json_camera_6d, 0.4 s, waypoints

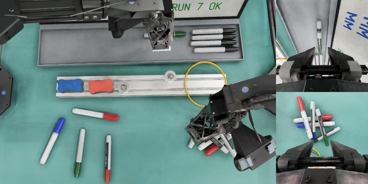R 190 87 589, 11 36 93, -85 51 -10, 46. L 71 -183 645, 19 -5 98, -4 -100 -4, 33. Camera 681, -1 -20 -98
{"right": {"position": [0.190, 0.087, 0.589], "rotation": [0.514, 0.778, -0.362, -0.851, 0.515, -0.103], "gripper": 0.046}, "left": {"position": [0.071, -0.183, 0.645], "rotation": [-0.981, 0.036, 0.190, -0.045, -0.998, -0.041], "gripper": 0.033}}

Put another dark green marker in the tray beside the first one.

{"right": {"position": [0.191, 0.099, 0.603], "rotation": [0.610, 0.699, -0.373, -0.777, 0.620, -0.107], "gripper": 0.046}, "left": {"position": [0.071, -0.183, 0.645], "rotation": [-0.981, 0.035, 0.190, -0.044, -0.998, -0.042], "gripper": 0.034}}
